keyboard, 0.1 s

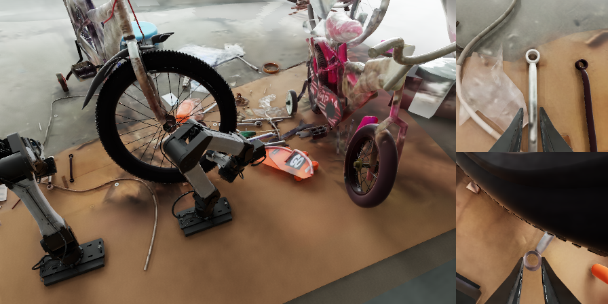R -9 946 773, -32 88 35, 55 -13 83, 28. L -746 978 812, -19 84 51, 93 -1 37, 26. Camera 989, 0 73 69, 100 0 0

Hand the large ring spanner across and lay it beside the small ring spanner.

R> d12 r8 k1 l3 x28
